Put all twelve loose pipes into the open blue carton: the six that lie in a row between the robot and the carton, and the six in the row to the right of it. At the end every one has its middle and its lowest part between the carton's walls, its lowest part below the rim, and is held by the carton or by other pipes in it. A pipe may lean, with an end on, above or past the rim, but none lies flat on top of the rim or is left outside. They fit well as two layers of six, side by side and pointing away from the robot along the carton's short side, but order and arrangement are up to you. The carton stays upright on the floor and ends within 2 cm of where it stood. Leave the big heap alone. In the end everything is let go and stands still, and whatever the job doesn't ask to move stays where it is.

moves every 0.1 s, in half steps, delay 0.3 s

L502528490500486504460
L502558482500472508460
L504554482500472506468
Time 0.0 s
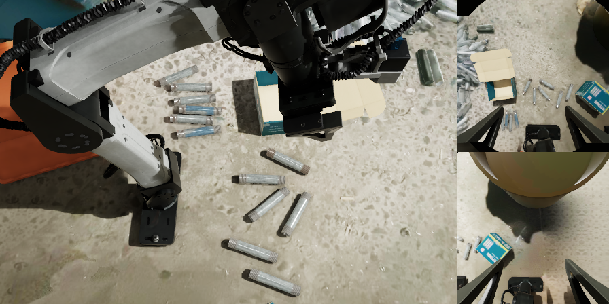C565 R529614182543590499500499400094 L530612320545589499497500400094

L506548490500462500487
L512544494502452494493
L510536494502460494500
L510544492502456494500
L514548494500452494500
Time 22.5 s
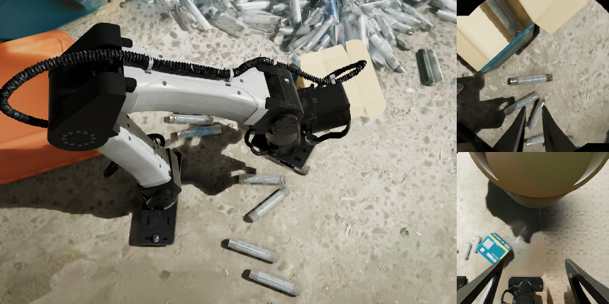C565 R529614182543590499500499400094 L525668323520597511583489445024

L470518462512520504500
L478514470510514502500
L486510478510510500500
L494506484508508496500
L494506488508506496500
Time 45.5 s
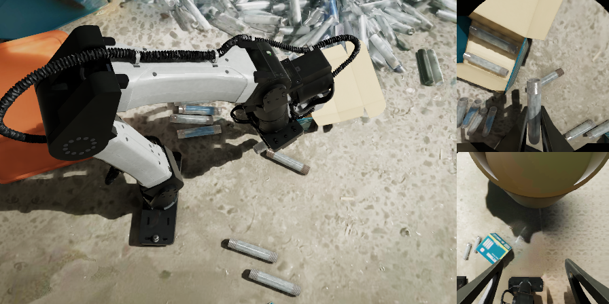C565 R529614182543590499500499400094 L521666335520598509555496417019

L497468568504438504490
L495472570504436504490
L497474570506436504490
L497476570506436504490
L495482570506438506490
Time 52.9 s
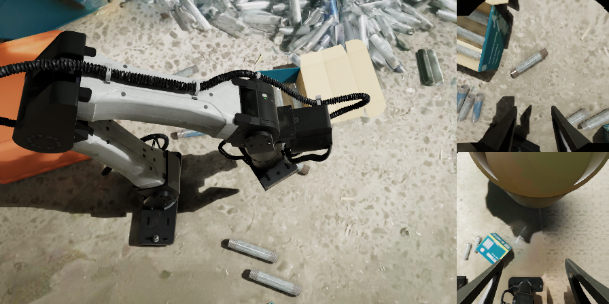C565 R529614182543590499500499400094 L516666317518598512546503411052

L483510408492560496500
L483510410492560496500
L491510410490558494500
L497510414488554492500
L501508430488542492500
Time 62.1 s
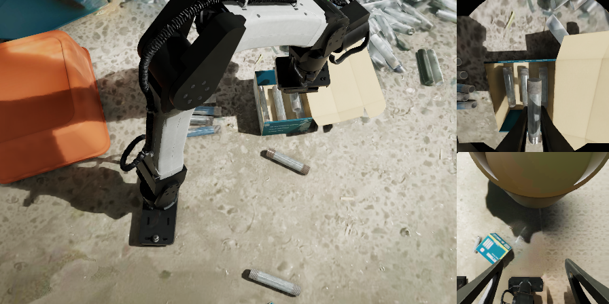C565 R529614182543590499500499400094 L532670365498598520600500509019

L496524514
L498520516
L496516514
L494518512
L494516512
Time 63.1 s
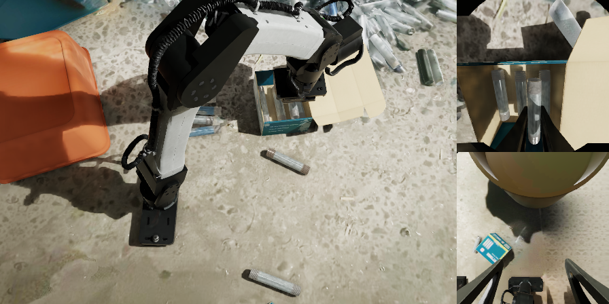C565 R529614182543590499500499400094 L532679365499598520600499510019

L490506510
L492502510
L490500510
L490500510
L490500510
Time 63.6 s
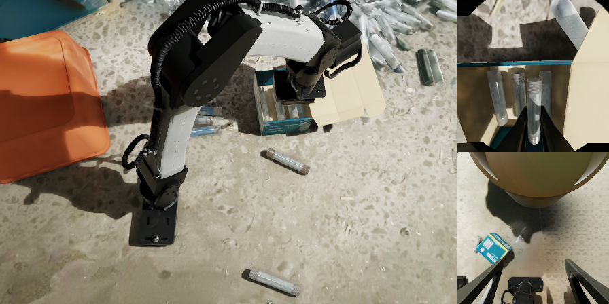C565 R529614182543590499500499400094 L533681366499598520600499510019

L490500508
L492500506
L494498504
hold
hold
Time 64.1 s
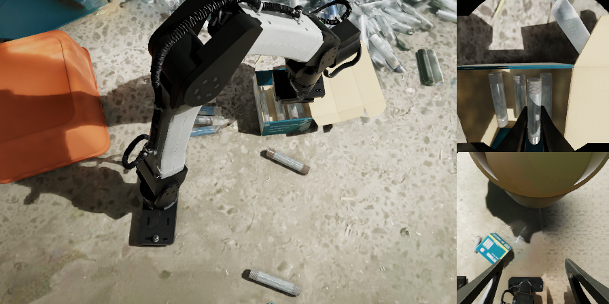C565 R529614182543590499500499400094 L532681366498598521599499510019

hold
hold
L500500500500500500514
L500500500500500500505
hold
hold
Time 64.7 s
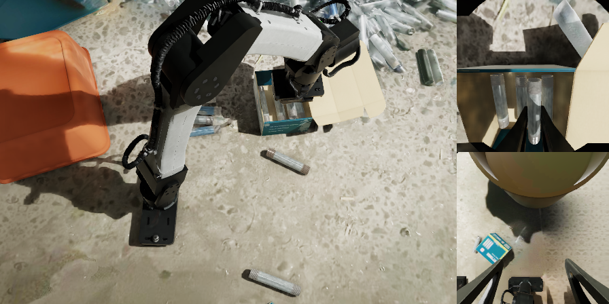C565 R529614182543590499500499400094 L532681367498598522599500511020

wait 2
L500482500
L500464498
L498454496
L496446494
L486434490500516500500
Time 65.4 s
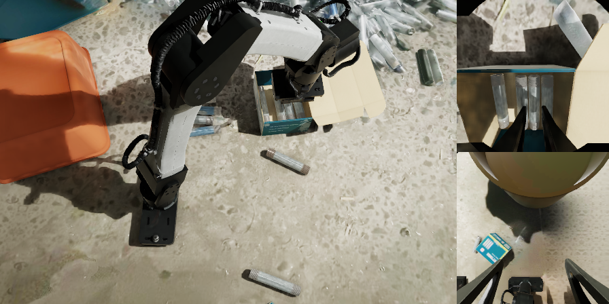C565 R529614182543590499500499400094 L532680367498598522599500511024

L480418488500532498500
L468412484500546496500
L458416478500554496500
L446438466498560498500
L436464452494564502500
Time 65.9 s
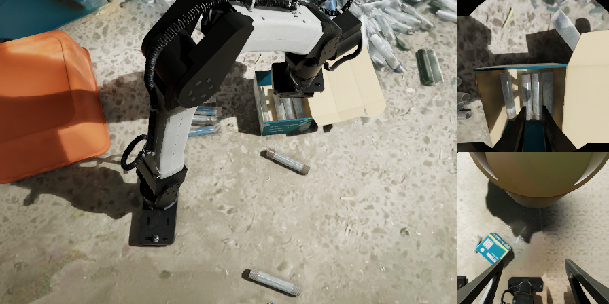C565 R529614182543590499500499400094 L530674367498598522600501505024

L432480447492566502500
L436486450492566500500
L440488452492568498500
L446492454494568496500
L448496452494570496500
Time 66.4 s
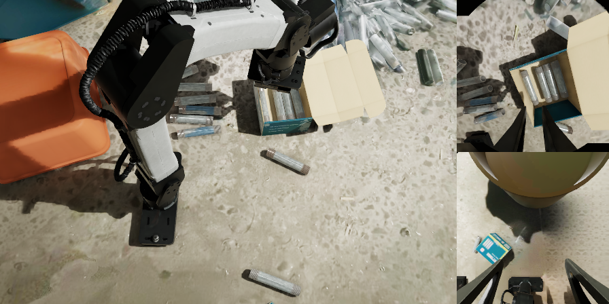C565 R529614182543590499500499400094 L518665364504597523597502475024

L450500452494570494500
L452502452494570494500
L452506452494570494500
L452510450494570492500
L452514450494572492500
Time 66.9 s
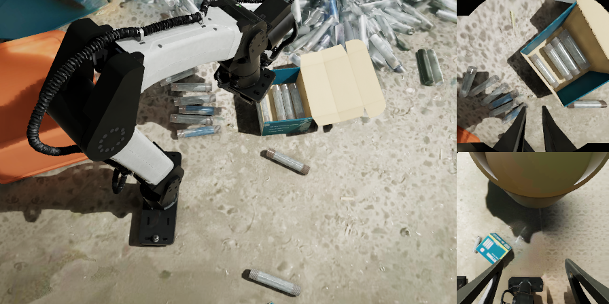C565 R529614182543590499500499400094 L504665359509598519583503445024

L454516450496572492500
L460518450496574492500
L462522450496574490500
L466522452494570490500
L482516458496558490500
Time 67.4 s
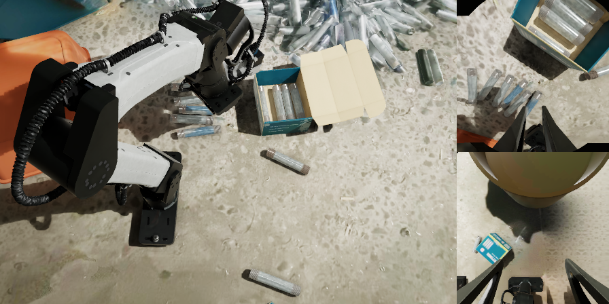C565 R529614182543590499500499400094 L491668354513598513561503421024

L494514462496554488500
L500514464496548486500
L498516466496542486500
L500514468496538488500
L506510472498534486500
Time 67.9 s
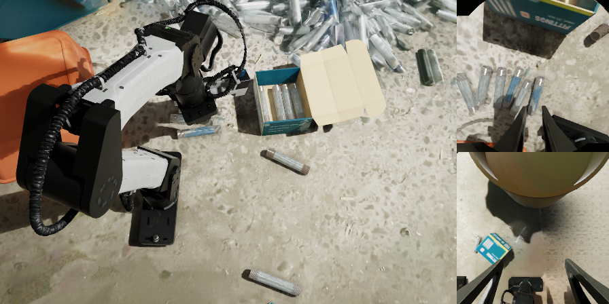C565 R529614182543590499500499400094 L482673350515599507535501407024

L512510476498526486500
L516512478498518486500
L520514482500514486500
L522512488500510486500
L522508494502510484500
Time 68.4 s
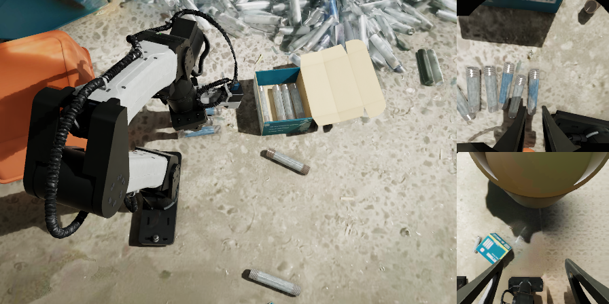C565 R529614182543590499500499400094 L479676348515599502521499402024

L524502498504508484500
L524500496502508484500
L522500494502508486500
L522500492500508486500
L522500492500508486500
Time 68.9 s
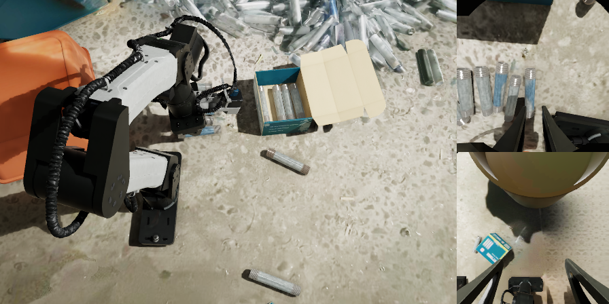C565 R529614182543590499500499400094 L478678346515599501519498402024

L520498494502506486500
L516496498502504490500
L512496500502502492500
L506496500
hold
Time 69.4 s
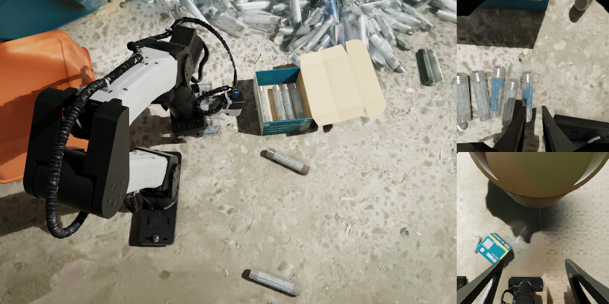C565 R529614182543590499500499400094 L480679345519598500517497402024

hold
hold
hold
hold
L496508508500500502508
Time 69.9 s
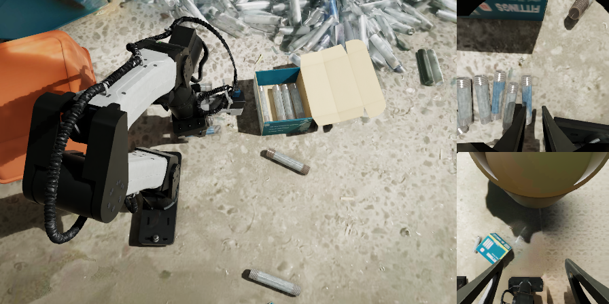C565 R529614182543590499500499400094 L481678346522598501516497401024

L494512514500500502508
L492516518500502502505
L492514514
L494516508
L496518504
L496524502
L496524502
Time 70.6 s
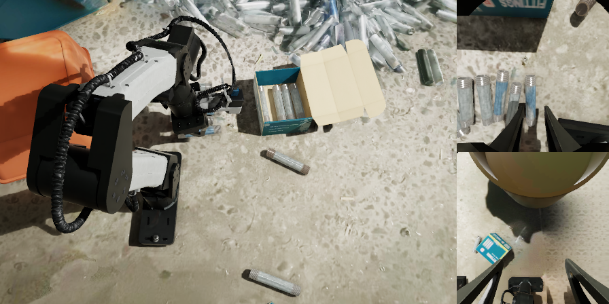C565 R529614182543590499500499400094 L481679347522598502516498401031

L498520502
L498512504
L498508504
L498506502
L496506500
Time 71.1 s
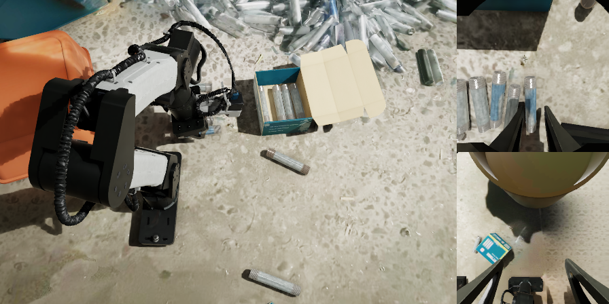C565 R529614182543590499500499400094 L481682347522598502515498401031

L496506498
L496506500
L498504500
hold
hold
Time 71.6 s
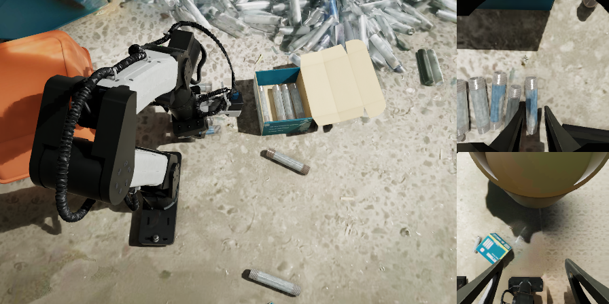C565 R529614182543590499500499400094 L480683348522598501515498401031

hold
L498506500
L498512500
L498512498
L498514500
L500514504
L500512504
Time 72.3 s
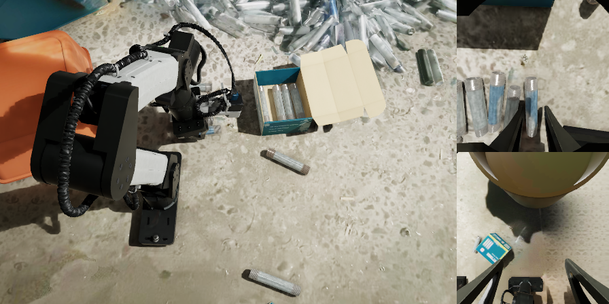C565 R529614182543590499500499400094 L480684348522598501515497401031

L500506504
L500502504
hold
hold
hold
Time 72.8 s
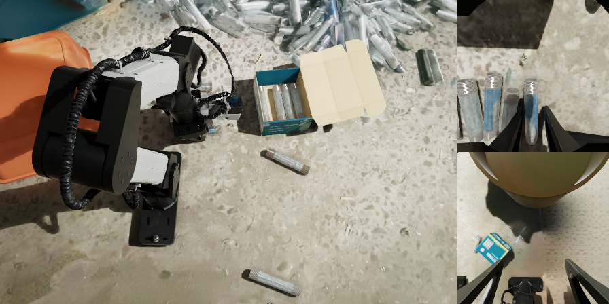C565 R529614182543590499500499400094 L480686348522598501515498401031

hold
L498500500500498502477
L498500500500498502477
L498500500498498502488
L498500500500500502490
L498500500500500502490
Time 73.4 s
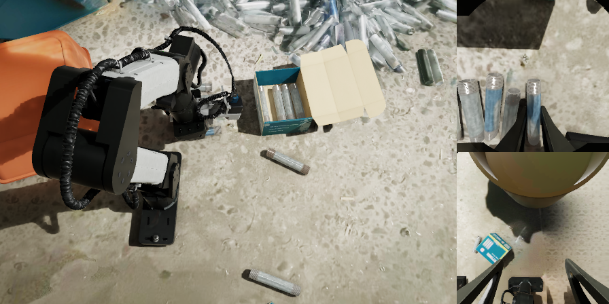C565 R529614182543590499500499400094 L480686348522598501515498401020

L498500500500500502490
L498458500500498502490
L500416500500496502490
L506402504500480500490
L516404508500464498490
L524432496494454500490
L530448494490446500490
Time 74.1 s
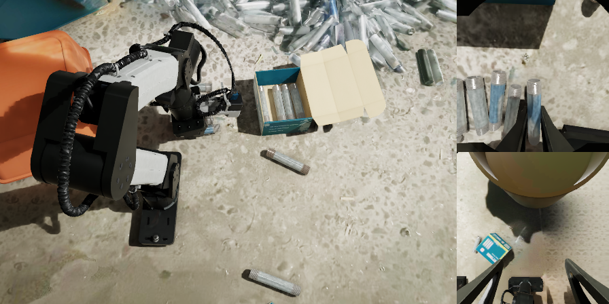C565 R529614182543590499500499400094 L480681349521598503517499401019

L538450506494442500490
L540450520498438498490
L544452526500436498490
L546460528500434500490
L548464528500434500490
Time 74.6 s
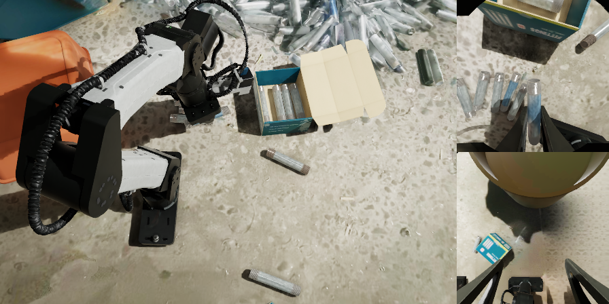C565 R529614182543590499500499400094 L486671350520598507540498408019

L548466532502434500490
L548466536504434498490
L552466538506434498490
L552468540508434498490
L554470540508434498490
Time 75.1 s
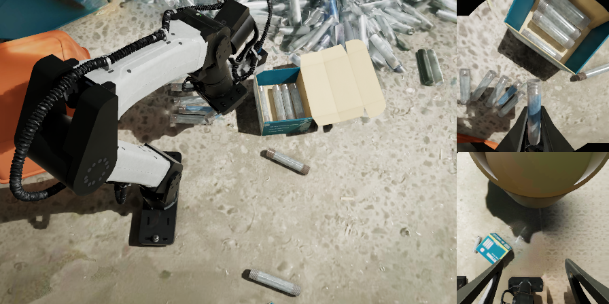C565 R529614182543590499500499400094 L496666353515598511568498427019

L554474540508436498490
L554476540508436496490
L554480540508436498490
L554482540510436498490
L554486538510438498490
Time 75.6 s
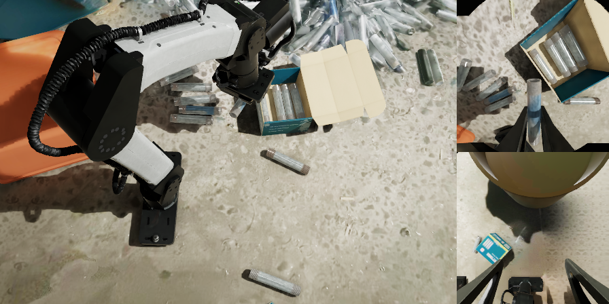C565 R529614182543590499500499400094 L506664358508599515589499455019

L552490536510438498490
L548500534508438500490
L544510532508438500490
L526516522508454500490
L510518516508470500490
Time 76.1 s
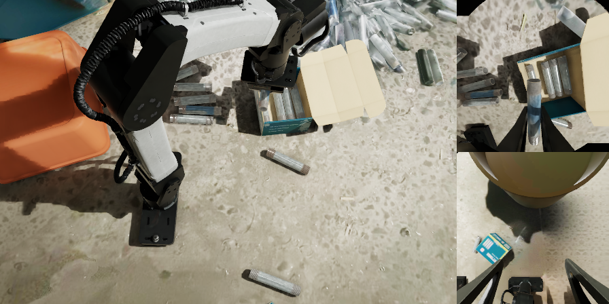C565 R529614182543590499500499400094 L517665363503598518599500488019

L506512514510484500490
L504516514508492500490
L502528510508494502490
L502536510506496502490
L502528510506498502490
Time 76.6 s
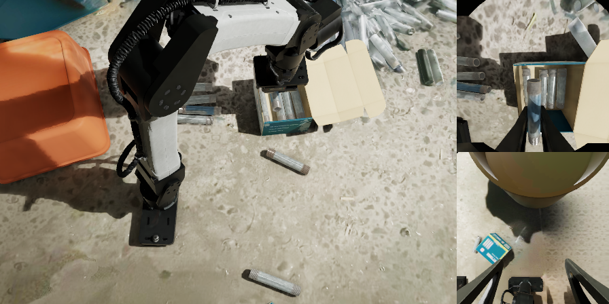C565 R529614182543590499500499400094 L521669365498598519600500510019

L506526512508498500490
L506522514508498498490
L506520512508498500490
L504518512508498500490
L504518512508498500490
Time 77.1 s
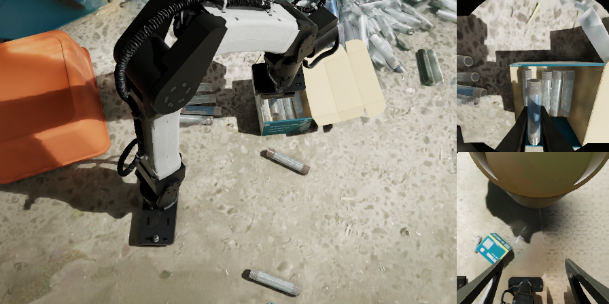C565 R529614182543590499500499400094 L520675365497598518599501511019

L504518512508500500490
L504520512506498502490
L504520512506500502490
L502514512506500502490
L502508510506498502490
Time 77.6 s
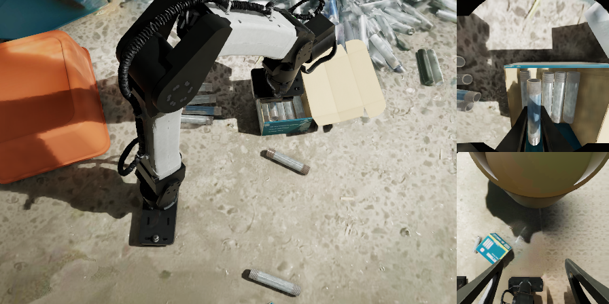C565 R529614182543590499500499400094 L521679365498598519599500511019

L502502510508500500490
L502502510506498502490
L500502510506500502490
L502500510506500502490
L502500510506500502490
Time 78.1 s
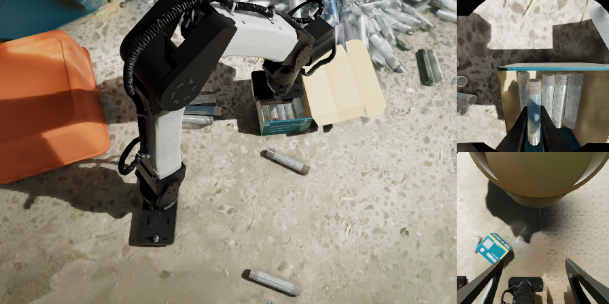C565 R529614182543590499500499400094 L521681365498598519599500511019

L502500506
L502500504
L504498502
hold
hold
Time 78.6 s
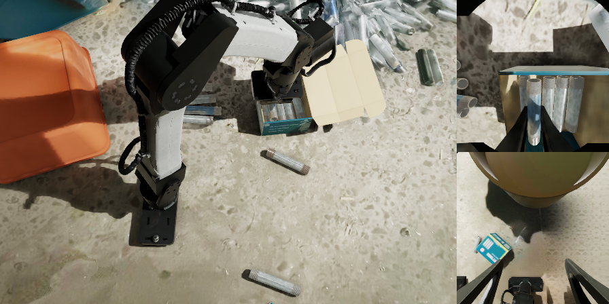C565 R529614182543590499500499400094 L520681366496598521599501511019

hold
hold
L502498502500500498514
L502498502500500498505
hold
hold
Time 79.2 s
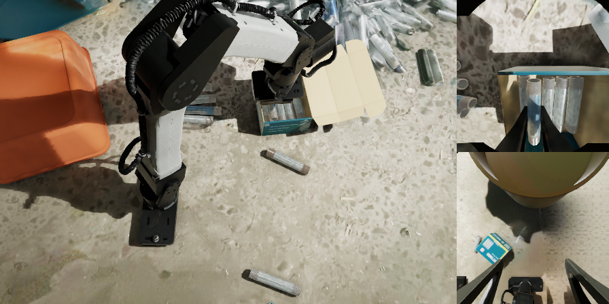C565 R529614182543590499500499400094 L521681366496598521599502511020

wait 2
L500480500
L500462498
L498452498
L490446492
L484444482498516502500
